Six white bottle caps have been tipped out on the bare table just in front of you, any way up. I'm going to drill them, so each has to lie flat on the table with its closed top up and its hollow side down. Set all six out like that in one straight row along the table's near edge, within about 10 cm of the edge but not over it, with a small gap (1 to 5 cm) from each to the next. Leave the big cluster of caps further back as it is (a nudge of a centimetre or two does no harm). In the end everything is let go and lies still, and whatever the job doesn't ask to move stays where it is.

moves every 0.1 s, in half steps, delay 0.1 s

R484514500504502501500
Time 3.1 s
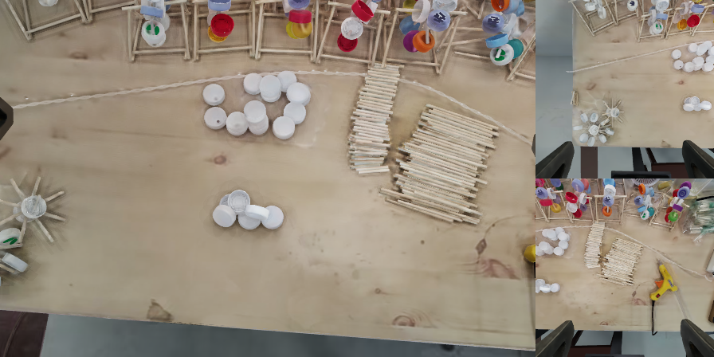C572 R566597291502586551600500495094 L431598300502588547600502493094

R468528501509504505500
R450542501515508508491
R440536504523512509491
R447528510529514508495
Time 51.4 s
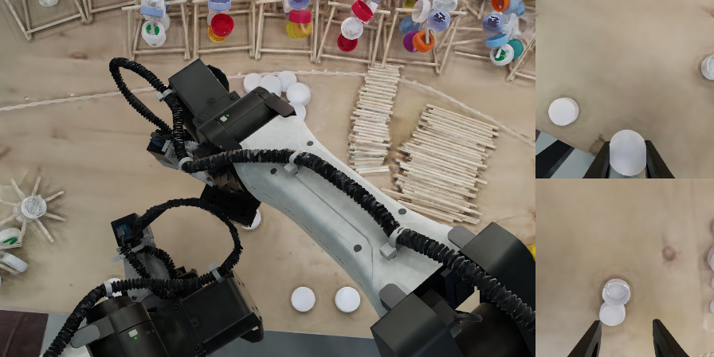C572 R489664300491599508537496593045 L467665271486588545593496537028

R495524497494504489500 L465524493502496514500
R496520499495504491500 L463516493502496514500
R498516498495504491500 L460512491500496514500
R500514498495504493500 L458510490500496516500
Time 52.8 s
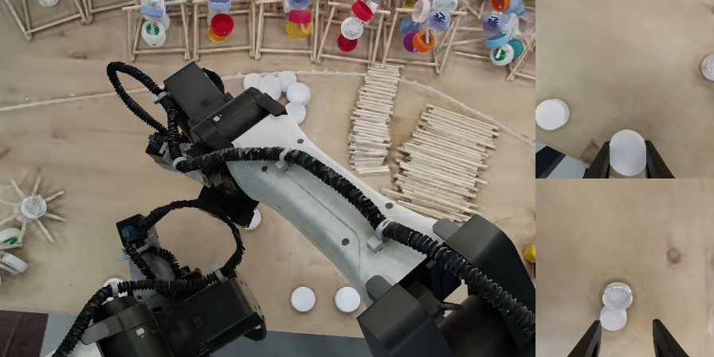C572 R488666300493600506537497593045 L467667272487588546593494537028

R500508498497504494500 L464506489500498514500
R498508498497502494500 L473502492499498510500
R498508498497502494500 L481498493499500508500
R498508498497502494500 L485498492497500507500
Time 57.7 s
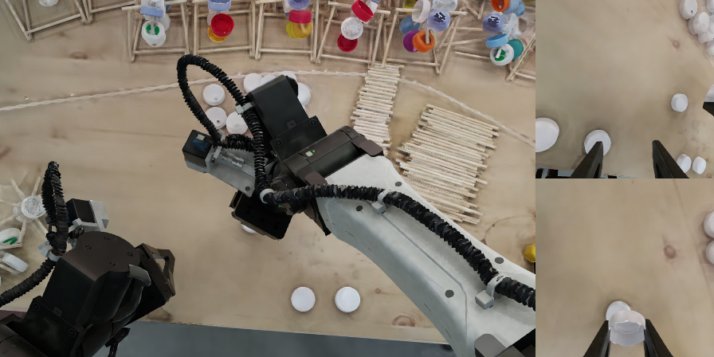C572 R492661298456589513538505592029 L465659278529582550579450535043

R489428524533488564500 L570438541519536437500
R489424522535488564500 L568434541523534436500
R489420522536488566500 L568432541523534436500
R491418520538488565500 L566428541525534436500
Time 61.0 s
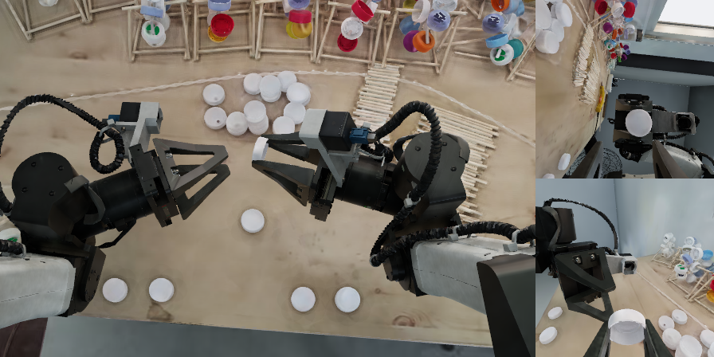C572 R495638306405503530530505595029 L487639304592505538501401511043

R509482489512498502500 L515466494518514497500
R509482489512498502500 L515466494518514497500
R509484489512498502500 L511470494516512498500
R509484489512498502500 L507478495514508498500
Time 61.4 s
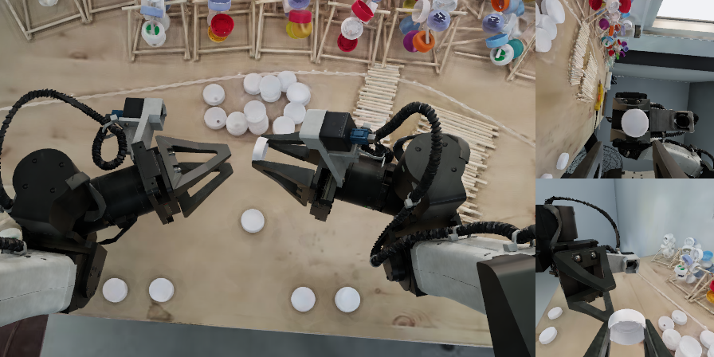C572 R495638306405503530530505595029 L488637303594503535501400508043

R509484489510498503500 L503484495510504499500
R509486489510498503500 L502488498508502499500
R509486489510498503500 L502490498508502499500
R509486489510498503500 L502490500506502499500
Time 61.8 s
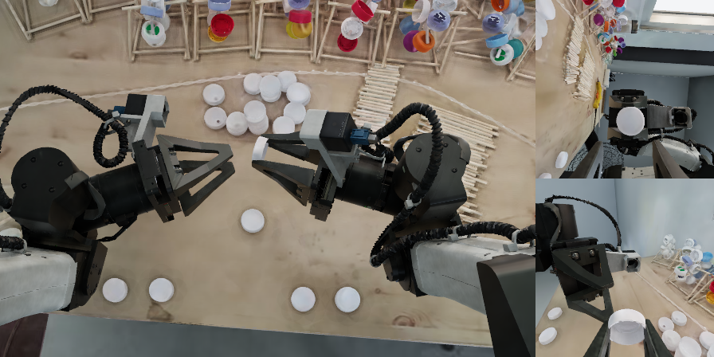C572 R495637306405502530530504595029 L488636303594502533500400506043

R509488489510498501500 L502492500506500499500
R509488489510498501500 L500492500
R509488491510498501500 L500492500
R509488491508498501500 L500494500
R509488491508498501500 L500494500
R505492493506498501500 L513492508504504499500
R502498498502500500500 L526492514506508499500
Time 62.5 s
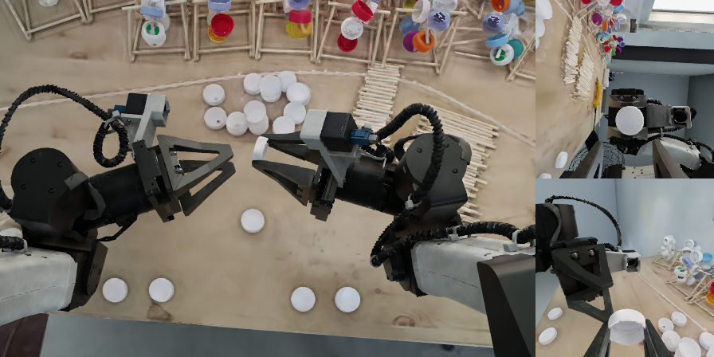C572 R495637306405502530530504595028 L489636303594502533500400505043

R502496498 L537494519504512499500
R502496498 L541504518500512500500
R502494498 L536508511498510500500
R504492497 L529510508498508500500
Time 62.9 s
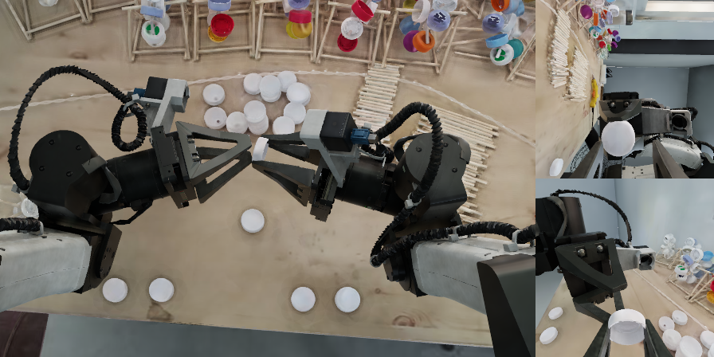C572 R496638306405503531531505595028 L495634306596500527500400502043

R501492496 L523510505498506500500
R497492494506498501500 L520510501498506500500
R495490491506496501500 L516508498
R492490489506494501500 L514508496
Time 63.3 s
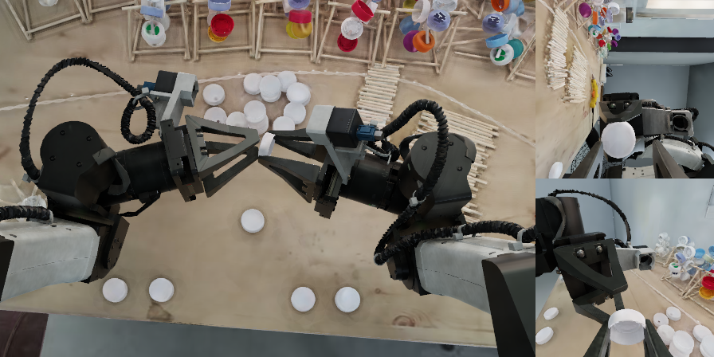C572 R497638307406503533533506594028 L496634307597500526500400502043

R492490487506494501500 L514508496498504500480
R492490487506494501500 L513508494498504500480
R492492487506494501500 L513502494500504500489
R492494487504494501500 L513494494
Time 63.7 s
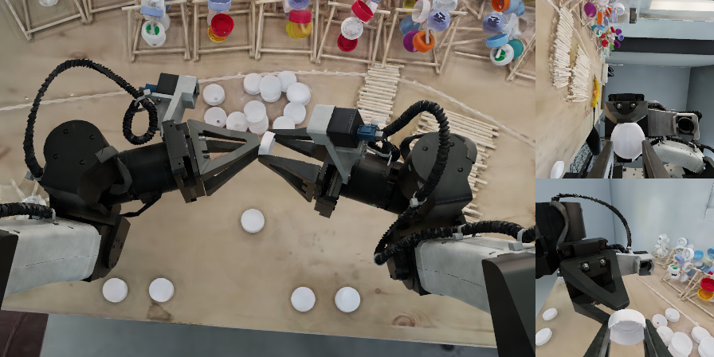C572 R497638307406503533533505594029 L496636307597501526500400504025

R492494487504494501500 L513496494504506499500
R492494487504494501500 L513496494504506499500
R492494487504494501517 L513494494504504499500
R492494487504494501517 L513496494
R494494487504494499511 L511496494
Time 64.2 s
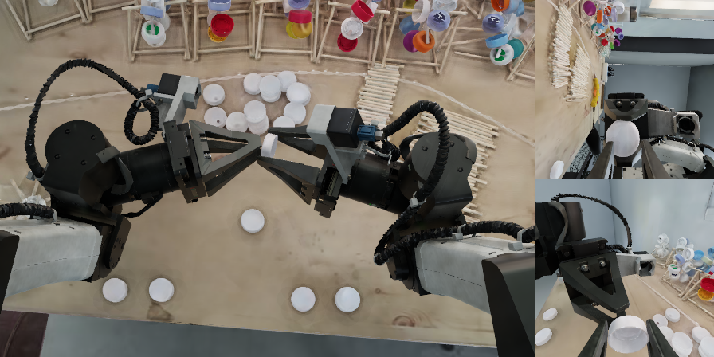C572 R497638307406503533533505594044 L498635306597501524500400504024

R496494488504494499500 L502496502
R499494492504496499500 L501496504
R499494494 L501496504
R515496490 L484498498502500502500
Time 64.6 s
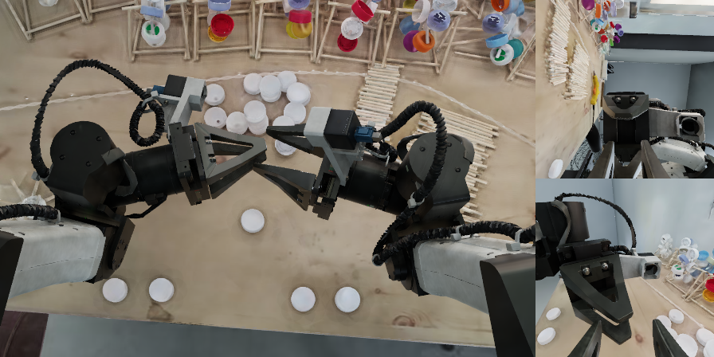C572 R496638306405503531532506595045 L498635306597501523500400504024

R530496486504500497500 L467498493503498506500
R532502481496504488500 L463504481502496516500
R530506482491508481500 L464512473502492528500
R520506483490510471500 L472528460499492538500
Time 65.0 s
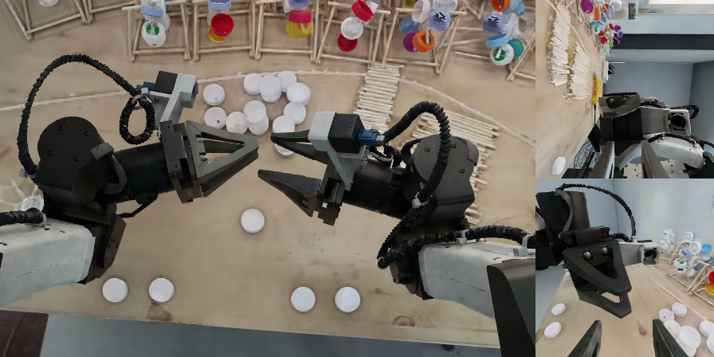C572 R498638304405507531531509595045 L495632305597504524504400498024

R514520486485514466500 L474552457493490548500
R511536490478518461500 L470572458485484555500
R508540497478520459500 L468580460482482559500
R504534497480518456500 L468574460486482561500
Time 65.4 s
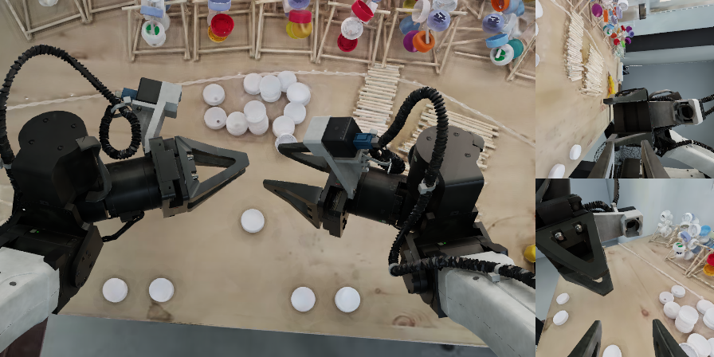C572 R499641301409524535539514591045 L492634299593522529524403497024

R504528497482518456500 L470566460489484562500
R508524499482518456500 L468560460491482564500
R510522497484518456500 L464554461493482564500
R510518497484518456500 L460552461495482563500
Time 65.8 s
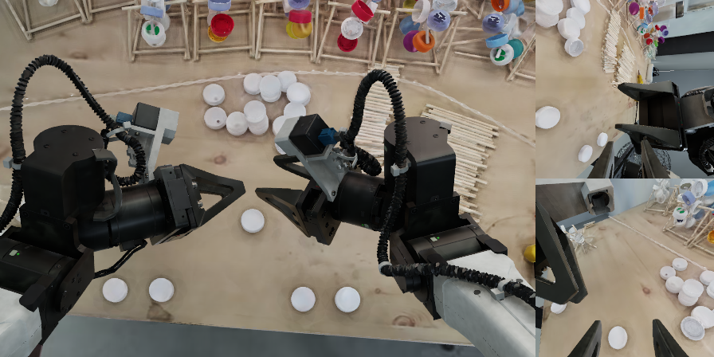C572 R498647300419546536548518586045 L490639292582546534549413501024

R512516496484516456500 L456550462495480563500
R512512498484516458500 L453546464497480565500
R514510498484518458500 L451542465499480565500
R514514496484518458500 L447538469501478564500
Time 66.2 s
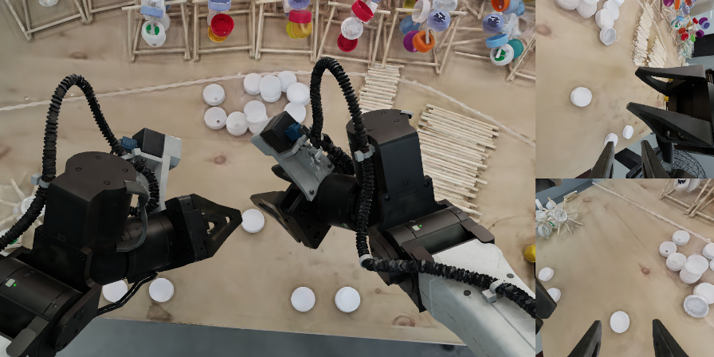C572 R497650298432565534556516581045 L488644285565566537570429503024

R513518494480520458500 L445536469501478564500
R514522496478520459500 L443534470501474563500
R515526494476522457500 L440530472501472563500
R517526494476522457500 L438528472503470562500
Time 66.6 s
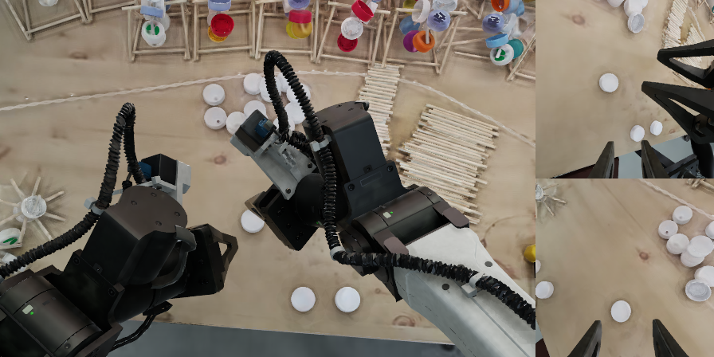C572 R496653297448580530564513576045 L486648279544581539587450504024

R517524492476522457500 L436526475503470562500
R517524492476522457500 L434530475503468564500
R519524491476520457500 L430528476505468566500
R519526489476520457500 L432530473507468566500
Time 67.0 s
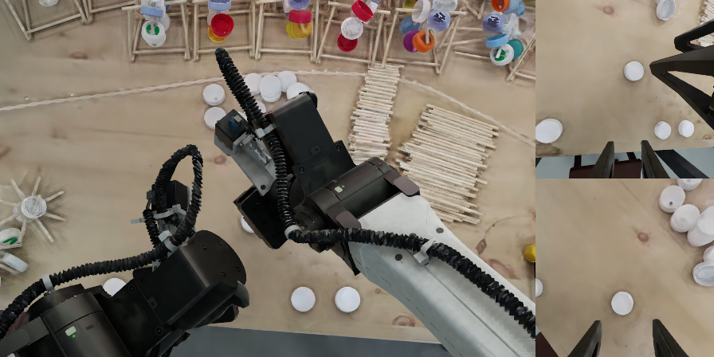C572 R495658296465591522571510570045 L483652273520589541596474508024

R519528489476520457500 L432530475509468565500
R518528487478516461500 L441538486511472551500
R521524489483514466500 L449540497514474538500
R521518491486510472500 L458536504514478526500
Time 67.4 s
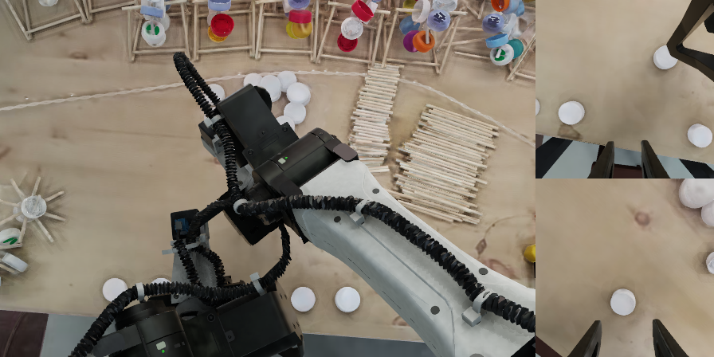C572 R494663295482598513577506564045 L482659268498590543599495516024

R519512493488508475500 L462536503511484523500
R516504496494506483500 L462528503511488519500
R516502496496504486500 L465526507510490515500
R514502496496502486500 L469524508510492513500
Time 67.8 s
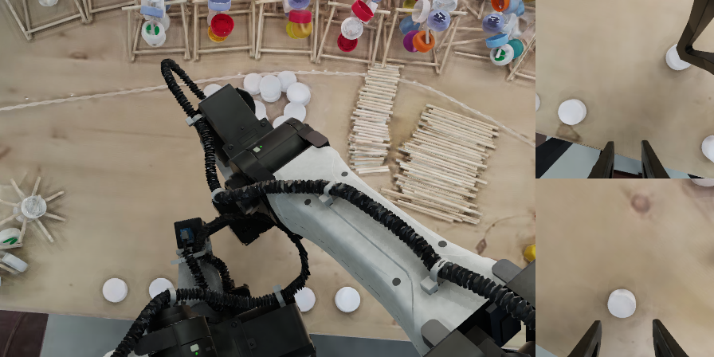C572 R495665294489599509579503561045 L481662268493589545598498520024

R512506498496502488500 L469528508510492513500
R510508499494502489500 L471528508508494513500
R510506499496500488500 L471528506508494513500
R508504501496500488500 L471526506508494513500
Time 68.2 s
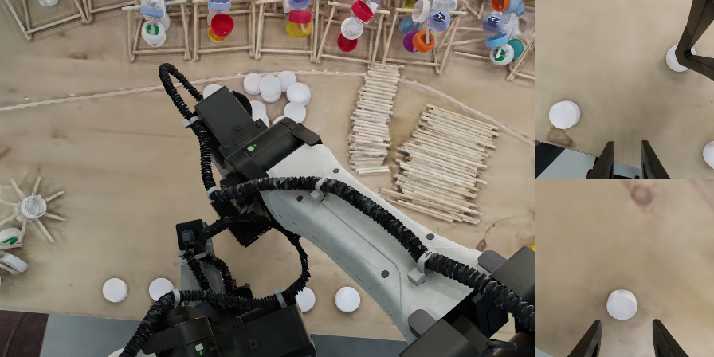C572 R495668294492599506579503561045 L482665269494589546598496521024

R508500501497500490500 L469524506508494513500
R510498501499500490500 L466518505508494513500
R512496500499500492500 L464514505506496515500
R512494500499500492500 L462512503506496515500
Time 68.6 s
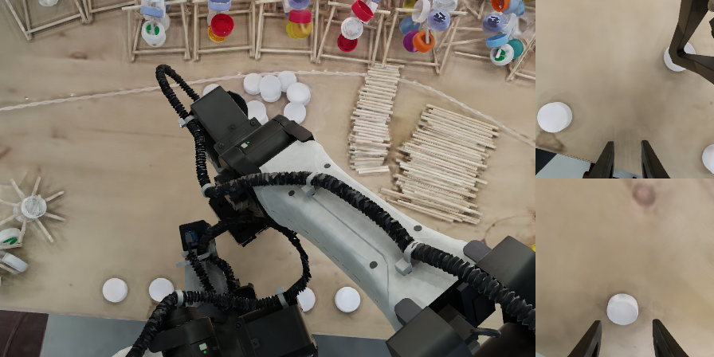C572 R494668294492600506579503561045 L483666269496589546598494521024

R512494498499500492500 L460512504506496517500
R512494498499500492500 L458512502506496517500
R512494498499500492500 L458512502506496517500
R512494500499500492500 L458512502506496517500
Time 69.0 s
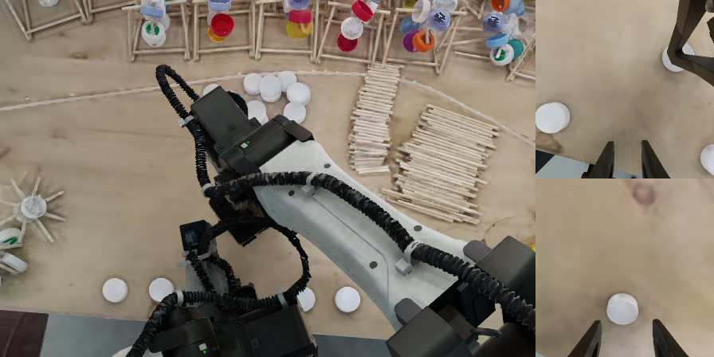C572 R494668294493600505579503561045 L483667269496589546598494521024

R512494500499500492500 L460510504506496517500
R510496501499500494500 L460508504506496517500
R510498499499500494500 L460508504506496517500
R510498499499500494500 L460508504506496517500
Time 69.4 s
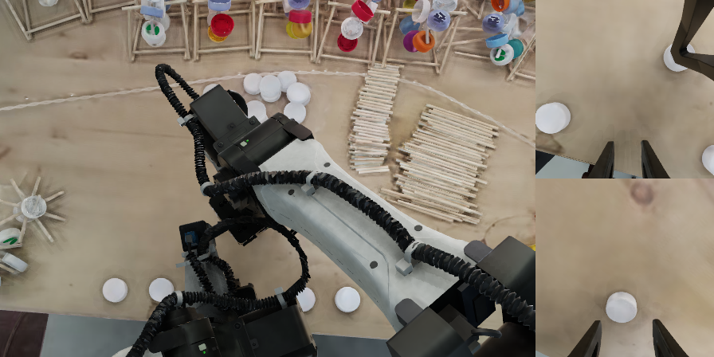C572 R494668294493600505579502561045 L483667269496588546598494521024

R510498499499500494500 L460508504506496517500
R510498499499500494500 L460508504506496517500
R508498499 L466508503504496516500
R508498499 L474506500502496512500
R506498501 L480504499499496510500
